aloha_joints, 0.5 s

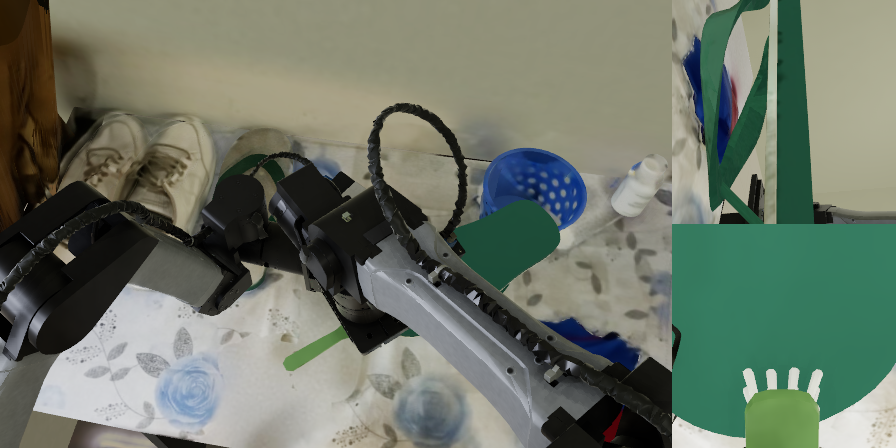R joints 46 108 92 -70 11 96, 280 -63 128, 18 -8 -98, -77 -64 -9, 25. L joints -30 133 65 68 65 -83, 350 -69 109, -8 -100 -1, -11 0 99, 10. Camera -8 -74 799, 51 9 -85, 16 -99 0
[-0.524, 2.329, 1.130, 1.188, 1.132, -1.444, 0.10, 0.801, 1.893, 1.607, -1.218, 0.187, 1.684, 0.27]

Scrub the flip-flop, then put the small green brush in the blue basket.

[-0.525, 2.323, 1.126, 1.153, 1.135, -1.442, 0.00, 0.642, 1.887, 1.593, -1.213, 0.143, 1.528, 0.00]
